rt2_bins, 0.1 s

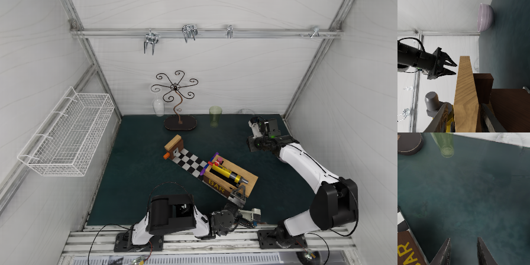R 397 -216 180, 61 17 -78, 25 -97 -1, 31. L 167 -137 137, 82 -57 0, 0 0 -100, 38. Camera -135 66 887, 64 -2 -76, -2 -100 1

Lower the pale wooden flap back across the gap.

0 128 128 128 128 128 128 169 128 128 128 129 128 128 170
